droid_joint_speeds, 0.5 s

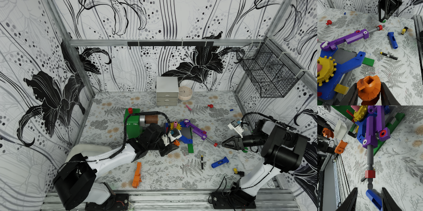R joints -32 105 63 -85 -52 -81, 244 -303 115, 10 86 -49, 55 -46 -69, 39. L joints -47 81 45 1 25 14, 226 -28 155, 23 -81 -54, -96 -28 0, 31. Camera -125 60 884, 64 -1 -77, -1 -100 0

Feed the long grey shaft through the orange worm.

[0.12, -0.02, -0.16, 0.25, -0.10, 0.16, 0.59, 0.00, 0.00, 0.00, 0.00, 0.00, 0.00, 0.82]
